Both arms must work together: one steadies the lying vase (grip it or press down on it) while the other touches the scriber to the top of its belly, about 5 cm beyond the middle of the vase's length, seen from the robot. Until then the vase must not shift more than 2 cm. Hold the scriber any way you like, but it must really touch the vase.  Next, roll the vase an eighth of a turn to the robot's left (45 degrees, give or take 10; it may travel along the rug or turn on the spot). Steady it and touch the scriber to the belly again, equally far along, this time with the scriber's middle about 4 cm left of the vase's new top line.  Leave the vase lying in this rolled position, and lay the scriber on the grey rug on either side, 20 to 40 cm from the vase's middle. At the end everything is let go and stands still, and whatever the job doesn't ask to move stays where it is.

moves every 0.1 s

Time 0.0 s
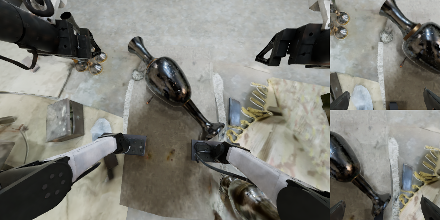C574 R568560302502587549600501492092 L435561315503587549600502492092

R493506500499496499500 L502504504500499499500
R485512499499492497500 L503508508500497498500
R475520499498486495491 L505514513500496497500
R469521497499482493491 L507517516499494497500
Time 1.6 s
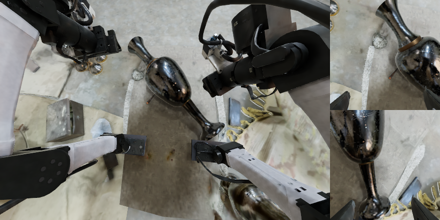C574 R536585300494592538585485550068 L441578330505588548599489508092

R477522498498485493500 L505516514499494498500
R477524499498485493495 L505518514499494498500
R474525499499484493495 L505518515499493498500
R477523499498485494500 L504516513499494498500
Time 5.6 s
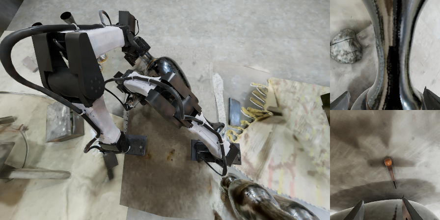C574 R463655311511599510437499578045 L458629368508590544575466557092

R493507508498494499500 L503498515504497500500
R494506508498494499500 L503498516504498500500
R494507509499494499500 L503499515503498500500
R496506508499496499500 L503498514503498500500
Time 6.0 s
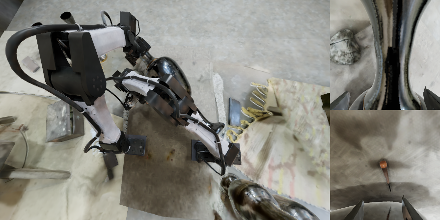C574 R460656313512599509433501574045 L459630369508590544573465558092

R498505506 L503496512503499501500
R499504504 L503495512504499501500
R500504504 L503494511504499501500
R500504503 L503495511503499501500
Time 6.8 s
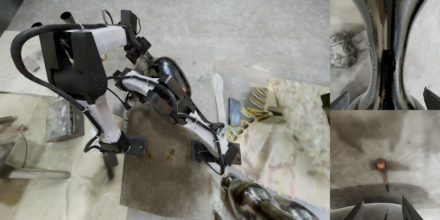C574 R460657314512599509432502573045 L459629372508588546572463558092

hold
hold
hold
hold
R501509500501497499500 L501502501
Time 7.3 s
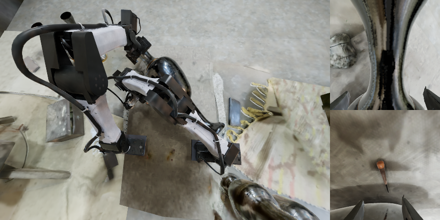C574 R460657314512599509432502573045 L459629372507588547573463558092

R501518499502494498500 L501505503
R503526498503492496500 L502508503
R508532494503491493500 L502509503
R511531495502493493500 L502508502
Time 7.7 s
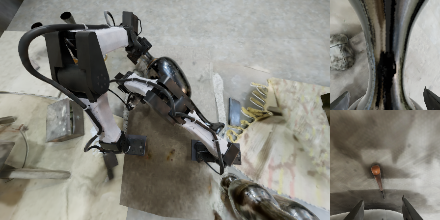C574 R460663316512598513428500569045 L460632374508588547573463558092

R510527495501495495500 L502507503
R506517495500496497500 L501505502
R505514495500498497500 L501505502
R504514496 L501505503
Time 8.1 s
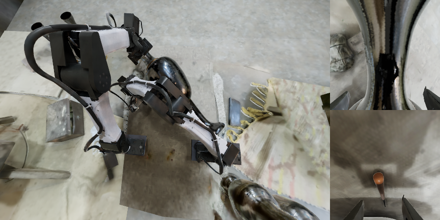C574 R462668316514598513426501567045 L461634375508588547573463558092

R504514496 L501505502500501501500
R503513496 L501506502
R502511497 L501506502
R502509497 L501505502
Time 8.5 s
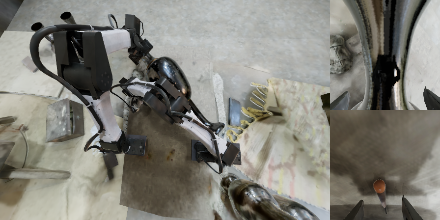C574 R462671315515598513426502567045 L461635375507588547573463557092

R502511496 L500505501
R502511496 L501505502
R502511496 L501505502
R503509496 L500504501
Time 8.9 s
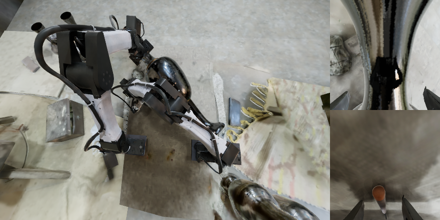C574 R462674315515598513426502567045 L461637376507588547573464557092

R502506496 L500502500
R501504497
R501504497
R501504497
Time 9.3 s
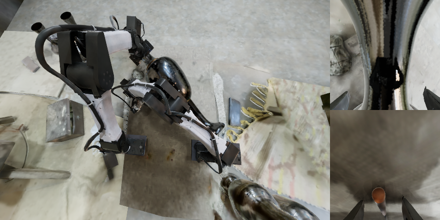C574 R462674316514598514426502567045 L461637376507588547573464557092

R502504496
R502504495
R502503495
R502503495
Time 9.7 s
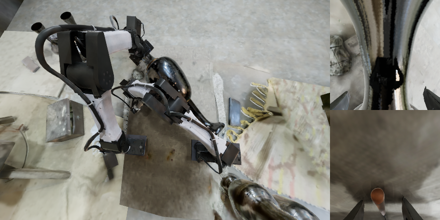C574 R462674316515598516425501566045 L461637376507588547574464557092

R503503496
R503503496
R503503496
R503502496
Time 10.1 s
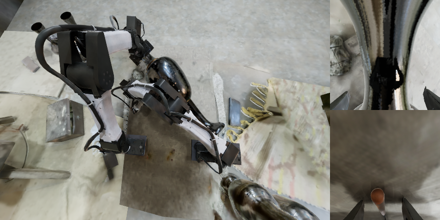C574 R462674316515598516425501566045 L461637376507588547574464557092

R503501496498500500481
R503501496498500500481
R504500495497500499465
R505501494496500498473
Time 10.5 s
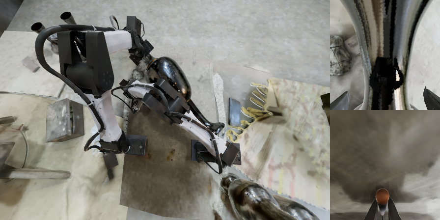C574 R461674317514597518425499566011 L461637376507588547574464557092

R505501494496500499490
R504501494497500499490
R503501495497500500490
R502497491 L501503501
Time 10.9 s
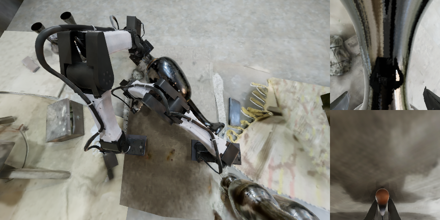C574 R462674316515597517425500566011 L461637376507588547574464557092

R502495487 L502505503
R500490481 L502507504
R497485476 L502507504
R492478479495502508490 L502506504
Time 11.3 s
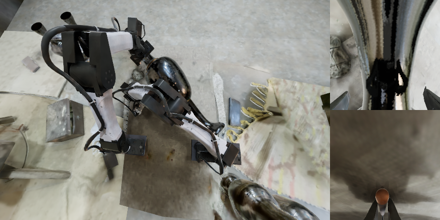C574 R465674310518597513424505565011 L461640377507588546574464557092

R488470485492505516490 L501506504
R484462490491507523490 L501506505
R480455492490509527490 L502507505
R481448494490510528490 L502507505
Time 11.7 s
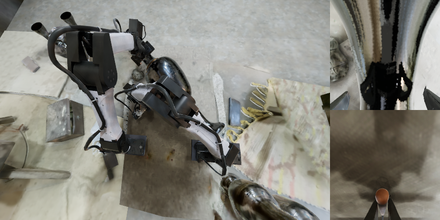C574 R466670302505600501426503568011 L462642379507588546574464557092

R481443496491511528490 L501507504
R482440495491512528490 L501507503
R483438493491513528490 L501506503
R488437494491514527490 L500505502
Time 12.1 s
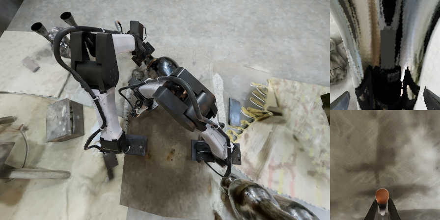C574 R466659297483598490434497575011 L462645380507588546574464557092

R491436496491515527490 L500503502
R493433501491515527490 L500501502
R496432503490515526490
R493445506494511520490
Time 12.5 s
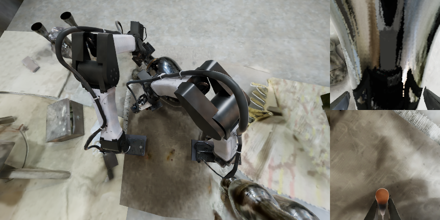C574 R468646294463591483447494584011 L462645380507588546574464557092

R494445509494510520490
R498443511494510520490
R499446512495510519490
R500441516496510519490 L500500500500500500460
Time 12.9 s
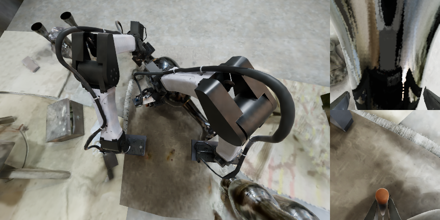C574 R471636296449584481456494590011 L462645380507588546574464557081

R502440516495509519490 L500500500500500500460
R504440517495509518490 L500500500500500500480
R506438521496509519490 L500500500500500500481
R506437523496509519490 L500500500500500500481
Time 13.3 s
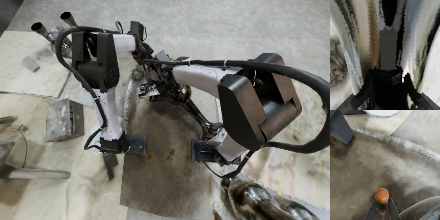C574 R475626299438576479466498594011 L462645380507588546574464557070

R506435526497508519490
R505433532499509520490
R504431536502509520490
R506432536502510520490
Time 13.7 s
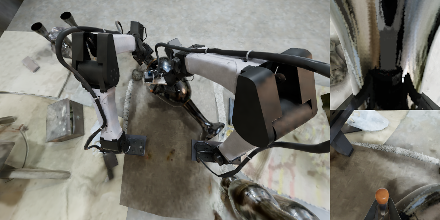C574 R480616307427566481476502597011 L462645380507588546574464557070

R507435539502510519490
R509438540502511519490
R510441541502511518490
R511449542501511517490
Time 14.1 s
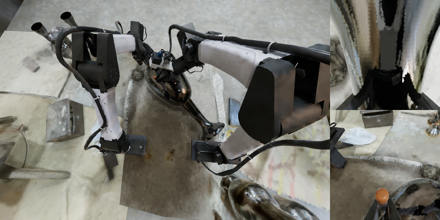C574 R484605317417555489487501599011 L462645380507588546574464557070

R512453545501511516490
R512460543500511515490
R508469532500508512490
R506472527500507510490
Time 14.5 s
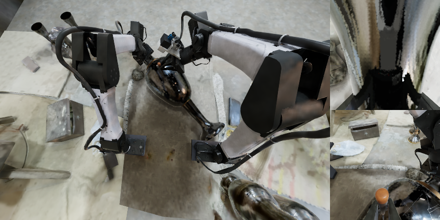C574 R488600328411546497498502600011 L462645380507588546574464557070

R506473527501506509490
R507473528501506509490
R507475525501505508490
R506475522501504507490
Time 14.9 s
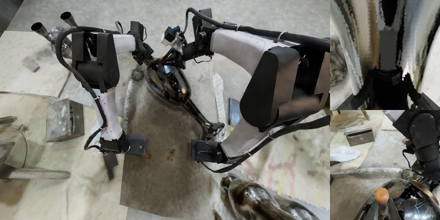C574 R490599334409542501503505600011 L462645380507588546574464557070

R504475519502503507490
R504475519504503507490
R505476518504503506490
R505476518503503506490
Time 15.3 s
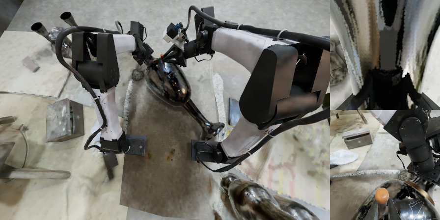C574 R491598336408540503506505600011 L462645380507588546574464557070

R505477518503503506490
R504477515504502505490
R503477512504502504490
R502477511504501504490
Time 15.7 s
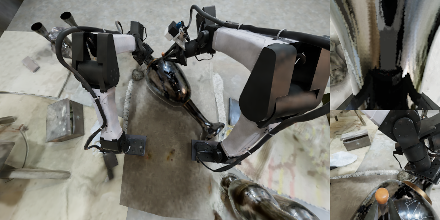C574 R492598338408539504507507600011 L462645380507588546574464557070

R501477511504501504490
R501477511505501504490
R502478510504501504490
R502482507503501503490
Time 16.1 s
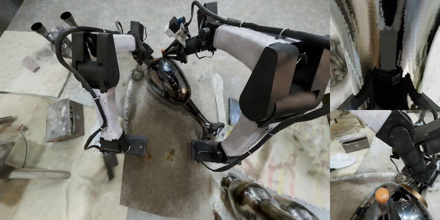C574 R492595340407536506508505600011 L462645380507588546574464557070

R501488504502500502490
R500493502
R500495501
hold
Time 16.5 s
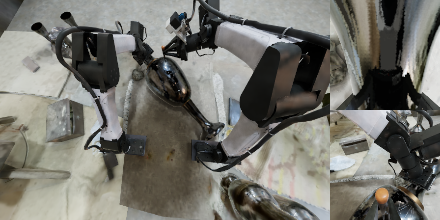C574 R492592341406535506508503600011 L462645380507588546574464557070

hold
hold
R500508500501501499490
R500515500
R500521499
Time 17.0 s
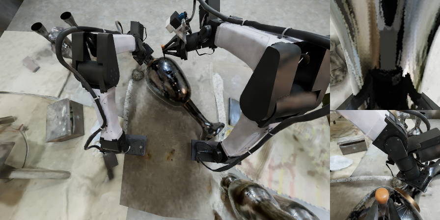C574 R492592342406534508508499600011 L462645380507588546574464557070

R501524495497501498490
R501524496497501498490
R501524496497501498490
R500524496496501498490
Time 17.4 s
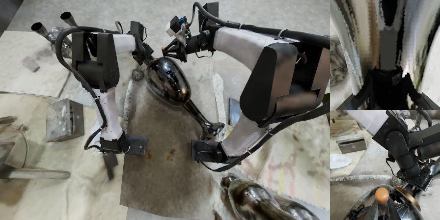C574 R492595342406533508508498600011 L462645380507588546574464557070

R500522496496501498490
R501523497495501498490
R501525497495501498490
R500527497495501498490
